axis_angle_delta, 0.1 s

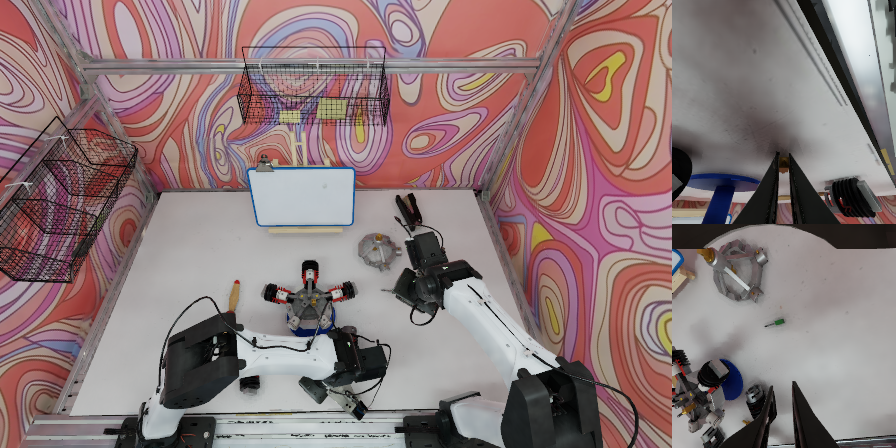R 270 -233 127, 35 11 -93, -45 -85 -27, 16. L 119 -15 17, 20 23 -95, -76 65 -1, 9. Camera -124 -58 881, 64 0 -77, -1 -100 0

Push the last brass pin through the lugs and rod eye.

right position: 0.0 0.0 0.0; rotation: 0.74 -0.44 0.51 0.1; gripper: 1.5
left position: 0.1 0.0 0.1; rotation: 0.00 0.00 1.00 0.4; gripper: 0.0
